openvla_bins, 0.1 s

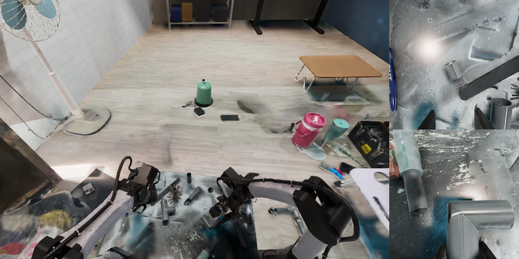R 89 373 755, -59 77 25, -55 -60 58, 29. L -207 289 786, -11 39 91, 96 -19 19, 35. Camera 848, 0 -68 -73

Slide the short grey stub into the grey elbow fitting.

128 128 128 128 128 128 0 128 126 129 127 119 117 98
